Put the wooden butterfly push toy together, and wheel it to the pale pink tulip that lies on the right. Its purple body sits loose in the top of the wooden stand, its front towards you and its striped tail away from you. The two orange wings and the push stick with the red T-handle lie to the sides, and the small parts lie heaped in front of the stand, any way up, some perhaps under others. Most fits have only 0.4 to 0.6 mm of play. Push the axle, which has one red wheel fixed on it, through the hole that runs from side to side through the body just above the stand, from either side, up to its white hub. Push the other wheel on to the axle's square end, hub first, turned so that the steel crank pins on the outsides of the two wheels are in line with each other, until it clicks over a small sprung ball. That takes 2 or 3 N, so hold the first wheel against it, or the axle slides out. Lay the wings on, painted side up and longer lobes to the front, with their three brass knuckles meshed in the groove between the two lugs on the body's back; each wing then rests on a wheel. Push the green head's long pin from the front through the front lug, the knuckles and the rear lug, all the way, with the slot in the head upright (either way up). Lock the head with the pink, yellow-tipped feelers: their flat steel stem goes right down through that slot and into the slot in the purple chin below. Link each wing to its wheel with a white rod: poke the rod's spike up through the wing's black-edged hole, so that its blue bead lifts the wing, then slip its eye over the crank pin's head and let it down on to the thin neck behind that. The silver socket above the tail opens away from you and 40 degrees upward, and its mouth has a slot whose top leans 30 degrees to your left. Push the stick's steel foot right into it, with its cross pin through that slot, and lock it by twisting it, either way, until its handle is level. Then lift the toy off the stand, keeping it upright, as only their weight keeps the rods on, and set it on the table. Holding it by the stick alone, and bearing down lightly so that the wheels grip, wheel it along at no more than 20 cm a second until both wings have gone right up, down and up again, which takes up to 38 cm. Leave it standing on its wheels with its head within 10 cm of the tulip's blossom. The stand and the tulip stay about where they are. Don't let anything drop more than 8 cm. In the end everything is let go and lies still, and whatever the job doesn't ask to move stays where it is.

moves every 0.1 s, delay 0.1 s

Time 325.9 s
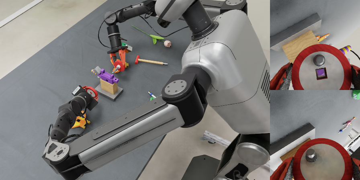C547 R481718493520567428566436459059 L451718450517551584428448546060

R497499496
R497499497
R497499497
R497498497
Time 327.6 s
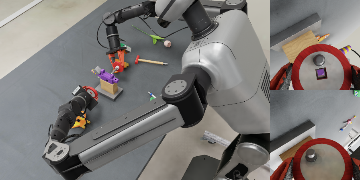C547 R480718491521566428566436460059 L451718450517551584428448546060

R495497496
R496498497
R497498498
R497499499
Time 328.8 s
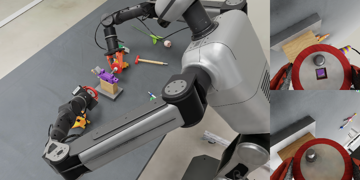C547 R478718488521566428566436461059 L451718450517551584428448546060

R498500499
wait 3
R501501501
R502501502
R503501503
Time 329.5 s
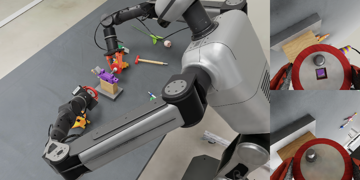C547 R478718488521566428566436461059 L451718450517551584428448546060

R504502502
R504502502
R504502503
R503502502501501500490
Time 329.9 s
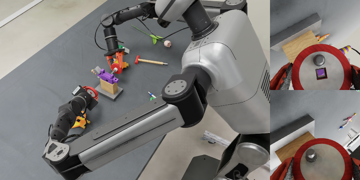C547 R478718488521566428566436461059 L451718450517551584428448546060

R503502502
R504501501501501499490
R504502502
R504502502
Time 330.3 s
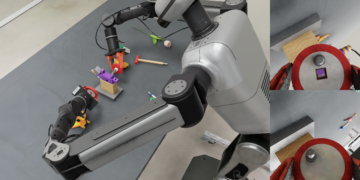C547 R479718487521567429565436459059 L451718450517551584428448546060

R504502501
R504503501501501500490
R504503501
R505503501
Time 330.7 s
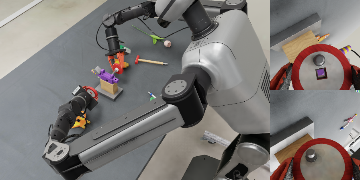C547 R480718487520567429566437459059 L451718450517551584428448546060

R503503502
R502502502
R502502501
R502501501
R501501501
R501501501
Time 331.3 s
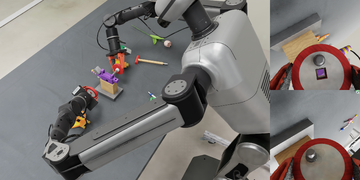C547 R480718488520567429565437458059 L451718450517551584428448546060

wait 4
R499499499501502499490
R498497499502502499490
R498497499
R497498498
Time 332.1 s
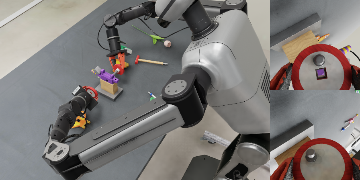C547 R481719487520568429564436457059 L451718450517551584428448546060

R497499497
R497499497
R497499497
R497499497
R498499497
R498499497
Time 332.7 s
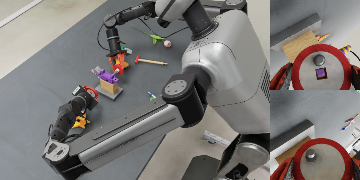C547 R480719487519568430563436456059 L451718450517551584428448546060

R498499496
R497500495
R497499495
R497499495
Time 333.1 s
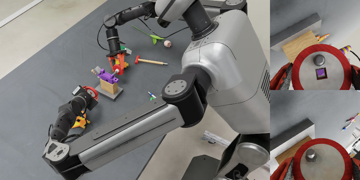C547 R480719486519569430563437456059 L451718450517551584428448546060

R497499496
R497500495
R497499494
R497499494
R497499495
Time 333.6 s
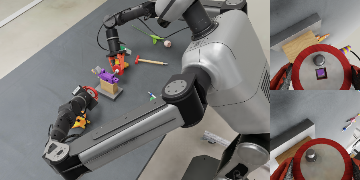C547 R480719486520569430563437455059 L451718450517551584428448546060

R497499495
R496499495
R496499495
R497499494
R497499495
R497499495
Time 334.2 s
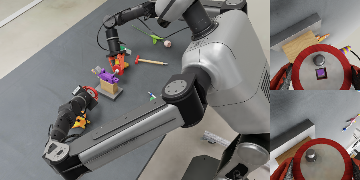C547 R480719486520569430563436455059 L451718450517551584428448546060

R497499496
R498499496
R499499497
hold
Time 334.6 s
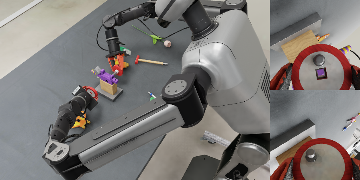C547 R479719485520569430563437455059 L451718450517551584428448546060

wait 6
R501500502
R502500503
R503500504
R504500505
R505499506
R505500507
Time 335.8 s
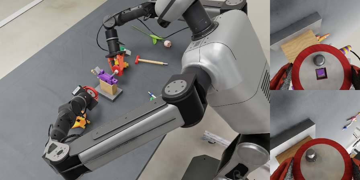C547 R479719485519569430564437455059 L451718450517551584428448546060

R505500508
R506500509
R506500510
R508499511503502497490
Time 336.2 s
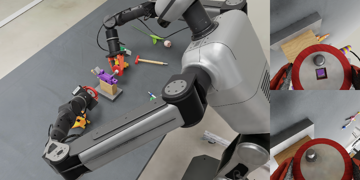C547 R480718485519568429564437456059 L451718450517551584428448546060

R511498512505503496490
R509499513504501497490
R506500515
R504501514
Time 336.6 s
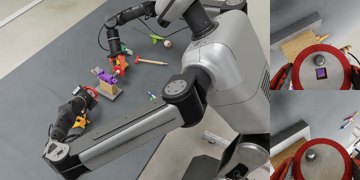C547 R481718484520569430561436454059 L451718450517551584428448546060

R504501514
R504501513
R504501514
R502501511
R501501508
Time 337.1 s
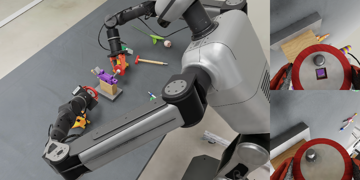C547 R482717485520569431561436453059 L451718450517551584428448546060

R501500504
hold
hold
hold
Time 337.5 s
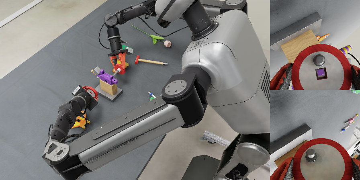C547 R482718487520570431560436453059 L451718450517551584428448546060

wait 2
R499500499
R498500499
R498500498
R497499498
R497499498
R497499498
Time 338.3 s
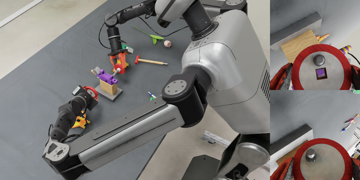C547 R482718487520570431560436452059 L451718450517551584428448546060

R497500497
R497500497500501500490
R497499497
R497499497
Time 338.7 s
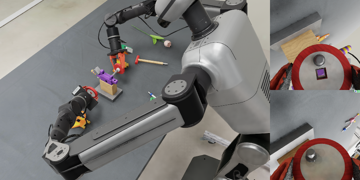C547 R481717487520570431560436452059 L451718450517551584428448546060

R496499497
R497499496
R498499497
R498500497
R498500497
R499500497
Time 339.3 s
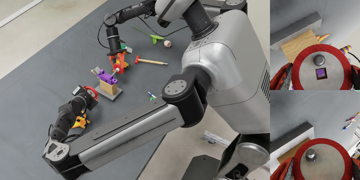C547 R480717487520570431560436452059 L451718450517551584428448546060

hold
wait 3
R499500498
R499500497
R499500497
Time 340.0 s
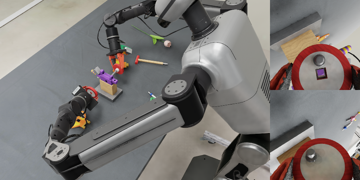C547 R480717486519570431560436452059 L451718450517551584428448546060

R499500497
R499501497
R499501497
R499501498
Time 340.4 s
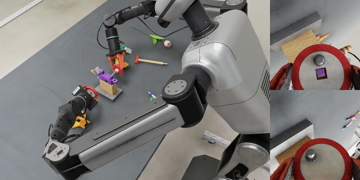C547 R480717485519570431560436452059 L451718450517551584428448546060

R499501498
R499502498
R499502497
R499502498
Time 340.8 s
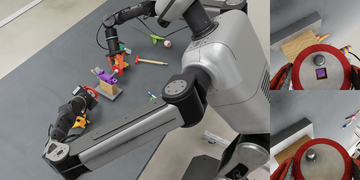C547 R479717484519570431560436452059 L451718450517551584428448546060

R499502498
R499502497
R499502497
R500502498
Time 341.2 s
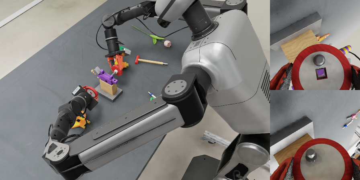C547 R479717484519570431560436452059 L451718450517551584428448546060

R501502498
R501502499
R501502500
R501502500
hold
R498501496
R496501494
R495501492
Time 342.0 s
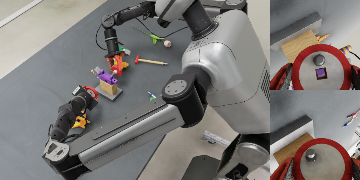C547 R478717482519570431560436452059 L451718450517551584428448546060

R496500494
R496500495
R496500495
R496500495
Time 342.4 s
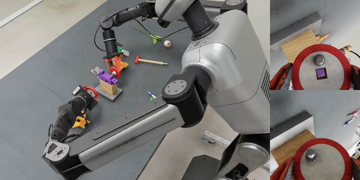C547 R476717481519570432560437452059 L451718450517551584428448546060

R496500495
R496500495
R498500496
R498500497
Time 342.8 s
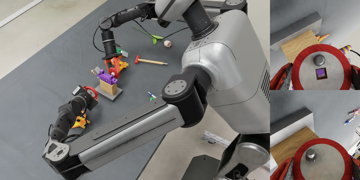C547 R475718479519570432560436452059 L451718450517551584428448546060

R498500497
R497500496
R497501497
R498500497
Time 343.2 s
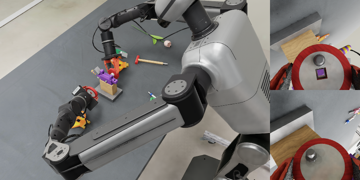C547 R474718478519570432560437452059 L451718450517551584428448546060

R498500497
R498500498
R498500497
R498500497
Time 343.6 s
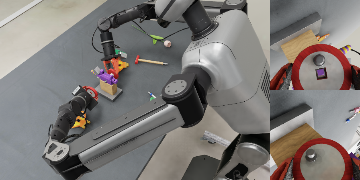C547 R474718477519570432560437452059 L451718450517551584428448546060

R498500497
R498500497
R497500497
R497500497
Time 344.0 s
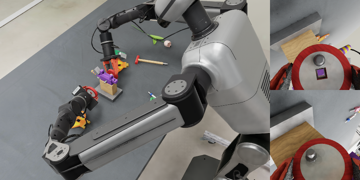C547 R473718477519570432560437452059 L451718450517551584428448546060

R498500497
hold
hold
hold
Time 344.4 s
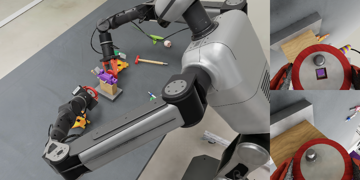C547 R473718476519570432560437452059 L451718450517551584428448546060

hold
R500501500
R501502500
R501502499
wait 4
L502502503501501500490
L508506509502503498490
L515511516503504495490
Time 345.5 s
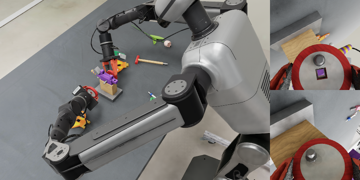C547 R473718476519570432560436452059 L452718450518550585429447546060

L520514522504504493490
L519513522504503494490
L514509517502502495490
L507504508
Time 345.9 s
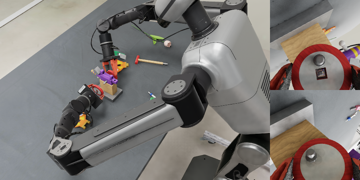C547 R473718476519570431560436452059 L459722458526544586428450548060

L502502503
hold
hold
hold
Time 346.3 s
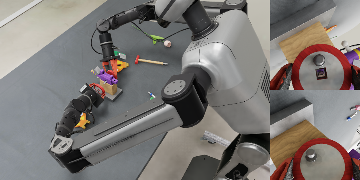C547 R473718476519570431560436452059 L459722459526544586427450548060

hold
L503496503500500501490
L506492506
L507491507
L503493505
L500496503
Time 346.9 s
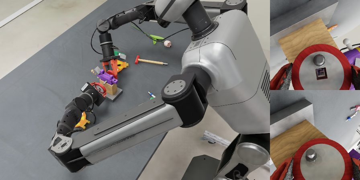C547 R473718476519570431560436452059 L460721460526545585428450548060

L499497501
L499498501
L499498501
L499498501
L499498501
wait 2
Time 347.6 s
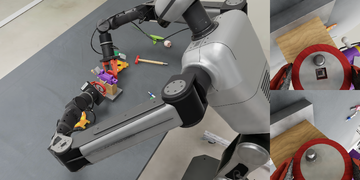C547 R473718476519570431560436452059 L460721460526545586428450548060

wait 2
L502499501500500501490
L503499502
L503498502499501501490
L502498502
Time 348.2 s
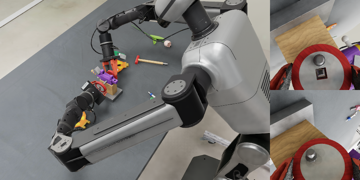C547 R473718476519570431560436452059 L461720461525545586428450548060

L502498502
L503500502
L503501502
L503501502
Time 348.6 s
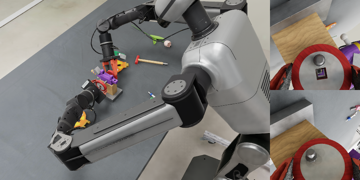C547 R473718476519570431560436452059 L461720462525545585428449548060

L502501501
L503501502
L504500503
L504500503
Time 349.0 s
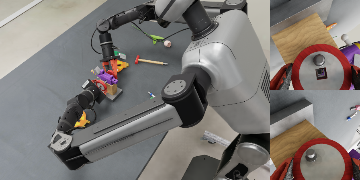C547 R473718476519570431560436452059 L461720462525546585428450548060

L504500503
L504499503
L503499503
L503499504
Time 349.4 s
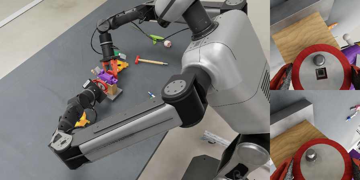C547 R473718476519570431560436452059 L462720463525546585428450549060

L503499503
L503499503
L503499503
L503499503
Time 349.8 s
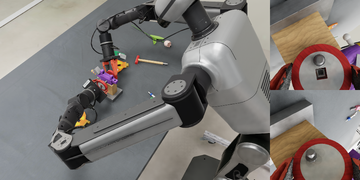C547 R473718476519570431560436452059 L462720463525546585428450549060

L503500502
L502500502
hold
hold
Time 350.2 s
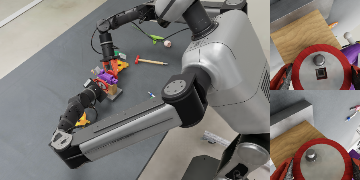C547 R473718476519570431560436452059 L463720464526546585429449549060

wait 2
L501500501
L501500501
L502500502
L503500503
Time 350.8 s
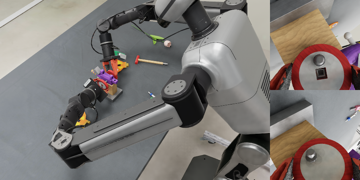C547 R473718476519570431560436452059 L463720464526546585428450549060

L503500503
L502500502
L502500502
L502500502
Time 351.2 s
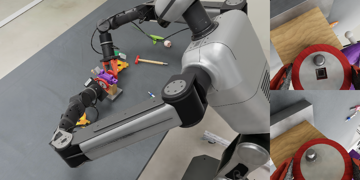C547 R473718476519570431560436452059 L463720465526546585428450549060

L502500502
L502500502
L502500502
L502500502
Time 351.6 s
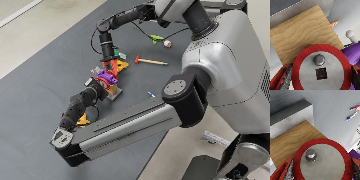C547 R473718476519570431560436452059 L464720466526546585428450549060

L502500502
L502500502
L502500502
L502500502
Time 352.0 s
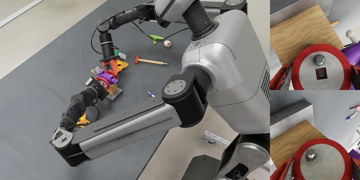C547 R473718476519570431560436452059 L464720466525546585428450549060

L502500502
L503500502
L502500501
L502499501
L502499502
